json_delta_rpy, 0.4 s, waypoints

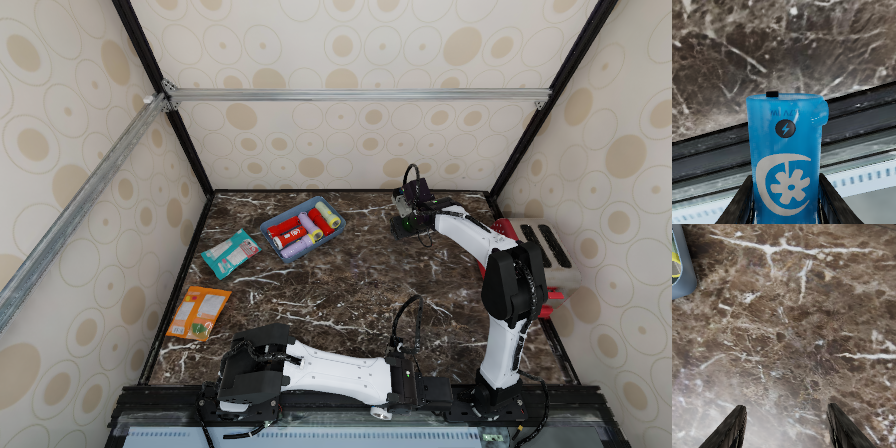R 470 -145 123, 46 15 -88, 32 -95 1, 57. L 16 -51 77, 17 -4 -98, -27 -96 0, 38. Camera -124 68 879, 63 -1 -78, 0 -100 1

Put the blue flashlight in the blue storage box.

{"right": {"grip": 0.63}, "left": {"position": {"x": 148.0, "y": 82.1, "z": 28.5}, "rotation": {"roll": 3.4, "pitch": -0.7, "yaw": -13.3}, "grip": 0.00}}
